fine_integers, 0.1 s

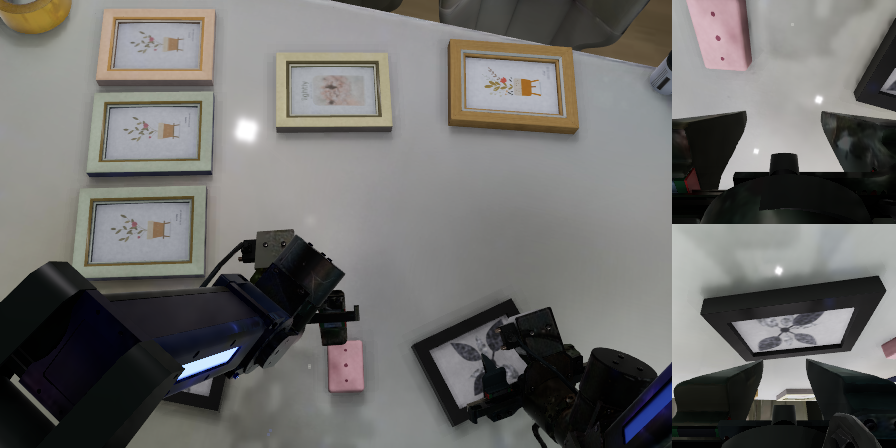R 283 -250 52, 60 26 -76, -34 94 6, 42. L 316 12 69, 24 -12 -96, -6 99 -14, 66. Camera 153 -13 846, 35 -3 -94, 2 -100 4
28255,-25020,5159,-3919,24146,2284,4211,31635,1201,6943,-1167,28933,-1897,6561

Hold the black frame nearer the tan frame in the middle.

28645,-27115,5468,-4658,22778,2457,4176,29766,-1549,6587,-1137,29906,-1581,6564
